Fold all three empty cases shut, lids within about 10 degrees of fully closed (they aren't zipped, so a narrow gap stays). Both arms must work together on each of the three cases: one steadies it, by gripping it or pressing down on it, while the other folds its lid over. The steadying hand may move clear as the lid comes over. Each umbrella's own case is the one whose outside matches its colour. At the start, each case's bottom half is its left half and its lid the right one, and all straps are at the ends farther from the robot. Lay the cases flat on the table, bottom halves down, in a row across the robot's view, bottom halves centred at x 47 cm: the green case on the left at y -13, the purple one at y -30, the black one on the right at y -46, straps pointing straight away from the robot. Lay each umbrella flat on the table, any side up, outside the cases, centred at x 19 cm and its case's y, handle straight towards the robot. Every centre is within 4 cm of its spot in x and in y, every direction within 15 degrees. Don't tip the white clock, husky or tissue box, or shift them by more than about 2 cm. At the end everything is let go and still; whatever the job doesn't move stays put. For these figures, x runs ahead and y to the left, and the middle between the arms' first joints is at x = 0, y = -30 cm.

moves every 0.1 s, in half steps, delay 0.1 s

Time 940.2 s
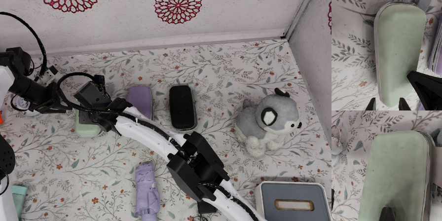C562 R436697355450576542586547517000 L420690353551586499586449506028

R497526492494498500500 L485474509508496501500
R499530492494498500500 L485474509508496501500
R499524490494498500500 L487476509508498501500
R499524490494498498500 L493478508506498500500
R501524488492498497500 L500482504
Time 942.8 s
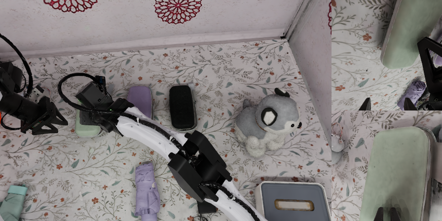C562 R437697353449577539586548517006 L420685333549587498580456541040

R563358493524494504507 L491502439477446514506
R535358511527496510505 L489504465485460513500
R539358515529496512500 L487506463485460513500
R541362515531496512505 L483508459483456513500
R560368507532494506505 L481508440479448512500
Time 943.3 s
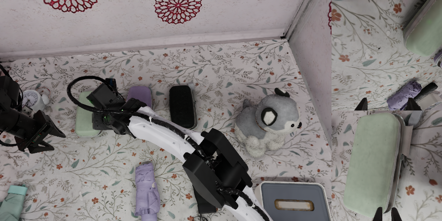C562 R450693346455582536589541520011 L421684321545589498568467566046

R562366509533494509508 L477504440479446512507
R561364513535494509505 L470504442479444512507
R563372513535494509507 L466506445479442512507
R563382513536496507505 L466510443477440512500
R565388511536496507508 L466510445477440512505
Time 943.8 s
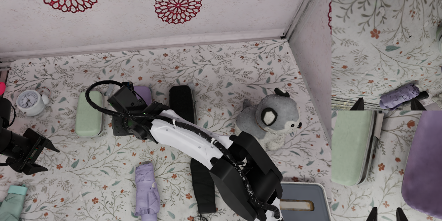C562 R467689340459584535591534525022 L419683307541591499546480587055

R565392511536496505506 L464510445479440512500
R565392511536496505508 L464510449479440512505
R567392513536496503505 L462510449479442512500
R569396513536498503507 L461510453479442510500
R569402511534498501505 L462512451477440510500
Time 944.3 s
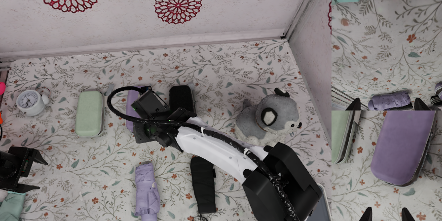C562 R483686335463585537592527529034 L414683297537593503514491599062

R573408510532498500507 L462512451477440508505
R574410508532498498505 L462512451477440508505
R578414504530500496508 L461512453477440506505
R578418502529500494505 L461512453477442506500
R580420502529500494507 L461512453478442504500
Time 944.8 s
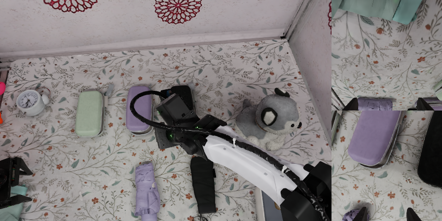C562 R499682331468586540593520532045 L408684290533594508478499598068

R584424500527500494505 L463512453478442504500
R584426498527502492508 L463512453476442502505
R585428496525502492505 L463512455476442502505
R556432504524500496500 L463512455476440502505
R531438512522500498500 L463512455476442502500
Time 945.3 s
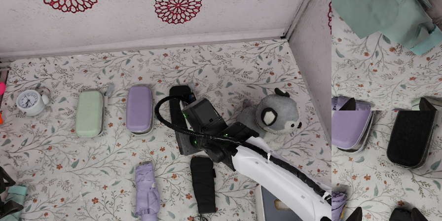C562 R515679326474587543594512532055 L401684284528595511446506584074

R511444519522500502500 L463512455478442500500
R504446520522500504500 L463512455478442500500
R502444522524502504500 L465514455478442500500
R502444522524502504500 L467512455478442498500
R502448522522502506500 L469512458478444498506
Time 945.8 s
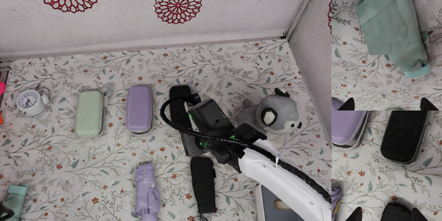C562 R518678326476587544594509534055 L393685279524596514420511559076

R498458520516502505500 L473512462480450498506
R497474516510502505500 L479512464482458499500
R495484512506502502500 L488510471484470499500
R493486510 L488510475486476499500
R493488508 L490510475486476499500
